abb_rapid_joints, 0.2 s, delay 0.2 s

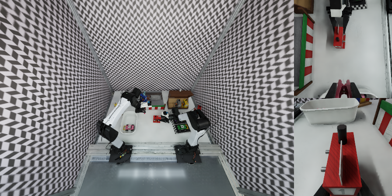R joints 14 107 39 16 -64 -49, 286 -76 51, 3 94 -35, 100 -4 -2, 34. L joints -27 93 99 -80 28 60, 263 88 256, 0 -53 -85, -100 1 0, 18. Camera -112 59 896, 63 1 -77, 0 -100 -1
T_ROB_R: MoveAbsJ [13.8,107.2,38.9,15.8,-64.3,-49.3], vmax, fine, tool0;
T_ROB_R: g_MoveTo 34.0;
T_ROB_L: MoveAbsJ [-26.8,92.7,98.9,-80.0,27.7,59.6], vmax, fine, tool0;
T_ROB_L: g_MoveTo 18.4;

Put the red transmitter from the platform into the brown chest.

T_ROB_R: MoveAbsJ [13.9,104.0,39.9,12.7,-64.0,-49.1], vmax, fine, tool0;
T_ROB_R: g_MoveTo 0.1;
T_ROB_L: g_MoveTo 12.6;
